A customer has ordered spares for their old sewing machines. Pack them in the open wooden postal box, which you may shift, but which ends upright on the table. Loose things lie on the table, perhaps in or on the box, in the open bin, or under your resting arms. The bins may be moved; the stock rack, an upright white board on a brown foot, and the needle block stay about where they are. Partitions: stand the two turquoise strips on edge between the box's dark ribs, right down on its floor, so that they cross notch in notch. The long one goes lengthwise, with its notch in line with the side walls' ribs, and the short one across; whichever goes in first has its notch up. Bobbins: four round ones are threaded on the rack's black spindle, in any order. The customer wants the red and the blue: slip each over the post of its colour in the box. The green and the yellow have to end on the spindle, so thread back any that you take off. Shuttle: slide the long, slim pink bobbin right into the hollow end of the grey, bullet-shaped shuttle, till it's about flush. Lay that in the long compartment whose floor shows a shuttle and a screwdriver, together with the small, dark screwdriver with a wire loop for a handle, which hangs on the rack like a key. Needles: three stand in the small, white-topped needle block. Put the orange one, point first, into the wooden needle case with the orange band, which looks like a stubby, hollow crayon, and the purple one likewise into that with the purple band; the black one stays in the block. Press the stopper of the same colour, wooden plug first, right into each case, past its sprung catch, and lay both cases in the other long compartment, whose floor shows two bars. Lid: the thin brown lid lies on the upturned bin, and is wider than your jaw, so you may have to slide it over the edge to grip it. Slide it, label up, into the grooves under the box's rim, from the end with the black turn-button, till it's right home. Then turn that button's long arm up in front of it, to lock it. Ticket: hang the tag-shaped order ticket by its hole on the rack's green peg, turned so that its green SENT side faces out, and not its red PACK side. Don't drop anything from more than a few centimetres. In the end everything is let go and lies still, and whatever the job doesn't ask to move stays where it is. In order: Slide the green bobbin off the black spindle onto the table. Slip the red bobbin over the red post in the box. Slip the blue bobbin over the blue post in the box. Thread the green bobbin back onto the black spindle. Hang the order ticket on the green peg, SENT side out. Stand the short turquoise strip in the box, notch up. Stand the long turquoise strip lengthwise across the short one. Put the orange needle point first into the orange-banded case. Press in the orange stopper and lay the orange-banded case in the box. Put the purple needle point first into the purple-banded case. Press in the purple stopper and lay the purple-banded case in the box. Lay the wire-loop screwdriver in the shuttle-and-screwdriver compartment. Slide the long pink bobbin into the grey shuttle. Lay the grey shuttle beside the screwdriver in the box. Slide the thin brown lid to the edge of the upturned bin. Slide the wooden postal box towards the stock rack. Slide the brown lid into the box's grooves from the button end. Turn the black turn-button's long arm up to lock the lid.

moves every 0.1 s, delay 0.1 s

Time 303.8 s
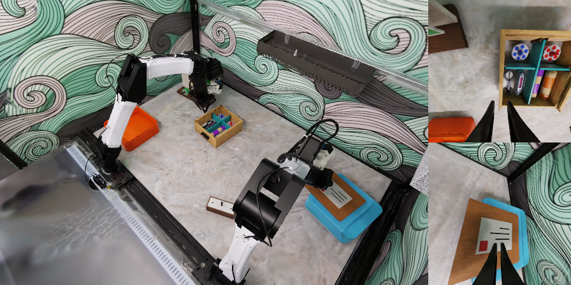C550 R602680353581559499547435441010 L486684446506600506568500427023

R508497516479504480506 L505496503
R508495517479504480500 L505496503
R507494517480504480500 L505497503
R505494518480504480500 L503500502
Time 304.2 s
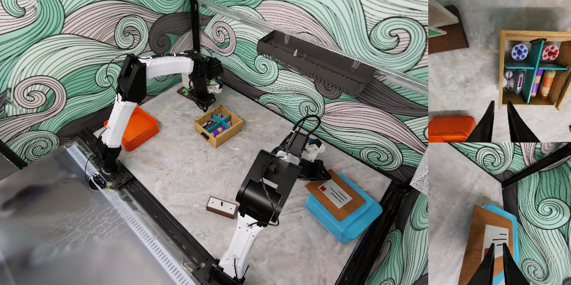C550 R602680359589544490535417456015 L487683447507600506568500427023

R504495519480504480505 L502501501
R503495519480504480505 L501502501
R502496518480504480505 L501502501
R501496517480504480500 L501502501
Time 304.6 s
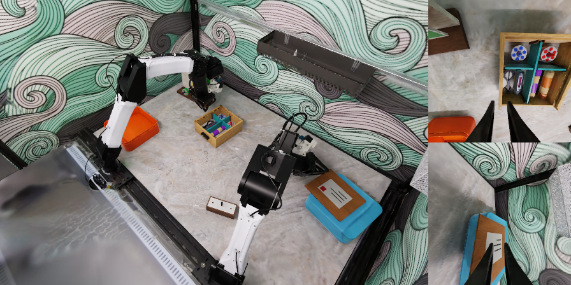C550 R602680365595528485523407472020 L487682447507600507568500427023

R501496516481504482500 L501502501
R500496514483504483500 L501501501
R500504509487504487500 L501502501
R500510505492504491500 L501502501
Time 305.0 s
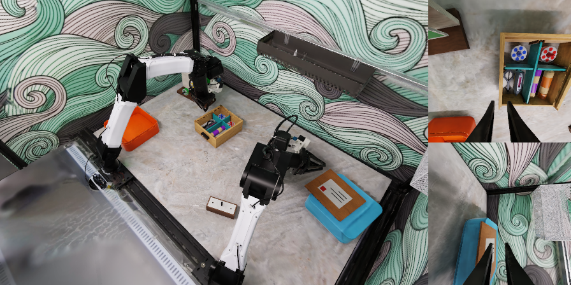C550 R602681370598508482507401491021 L487682447507600507568500427023

R500513503495504494500 L501502501
R499514503497503496500 L500502500
R499514503498502497500 L500502500
R499516502 L500502500
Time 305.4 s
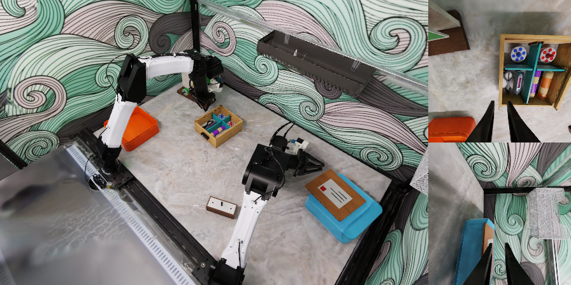C550 R602683371598501480501400499021 L487682447508599507568500427023

R499517502 L500502500
R499518502499501500500 L500502500
R499520502 L500502500
R499521502498501501500 L500502500
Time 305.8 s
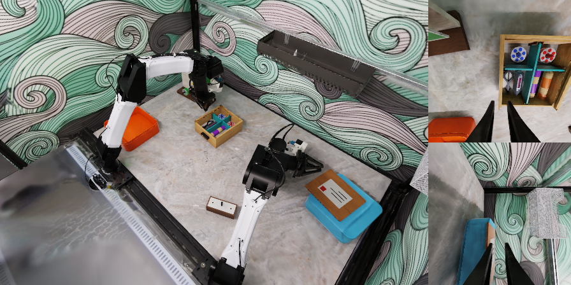C550 R602685371598500479500400499021 L487682447508599507568500427023

R499520503 L500502500
R499518502 L499502500
R499515502 L499502500
R500514502 L499502500
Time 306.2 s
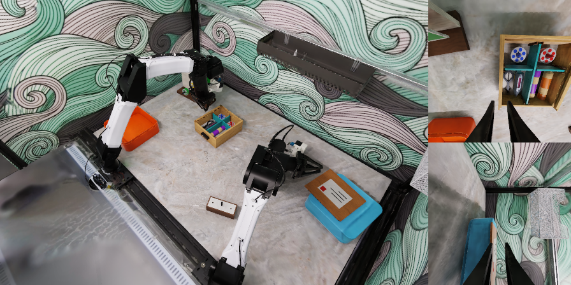C550 R602686371598500479500400500021 L487682447508599507568500427023

R499514502
R499514502
R499513501
R499508500
